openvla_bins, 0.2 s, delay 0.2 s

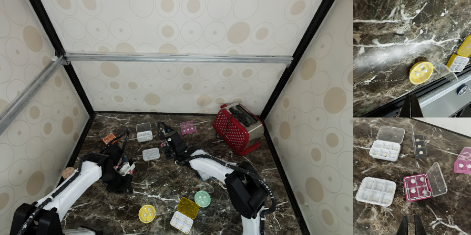R -35 149 916, -30 -3 95, 91 -30 28, 11. L -198 318 771, 40 69 60, 90 -18 -39, 2. Camera 900, 1 -67 -74

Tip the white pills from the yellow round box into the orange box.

129 128 128 128 129 128 28 134 138 126 119 123 132 49
